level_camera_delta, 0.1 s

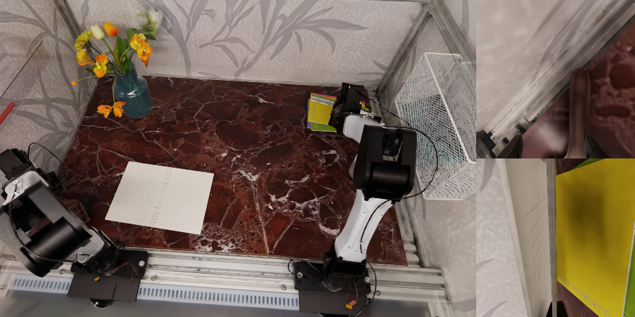R 370 752 678, 28 59 76, -20 81 -55, 2. L -557 797 369, -44 85 29, 75 16 64, 52. Camera 860, 2 85 53, 100 -2 0

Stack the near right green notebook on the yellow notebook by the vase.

R513491513501506500498 L497498502501501502501
